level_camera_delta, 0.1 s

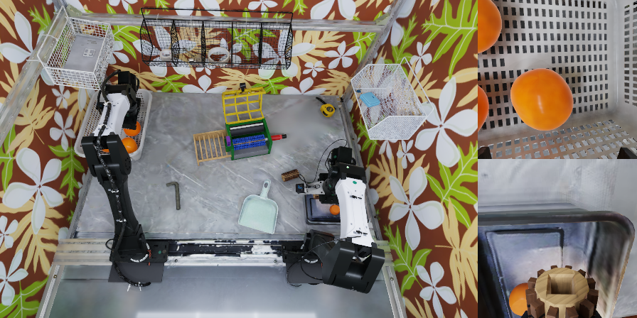R 324 864 345, 7 99 15, 3 -15 99, 35. L -432 852 671, -34 89 30, 6 -29 95, 85. Camera 981, 2 87 49, 100 -2 0

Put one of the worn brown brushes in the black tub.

R498518506505497501495 L500500500500500500501
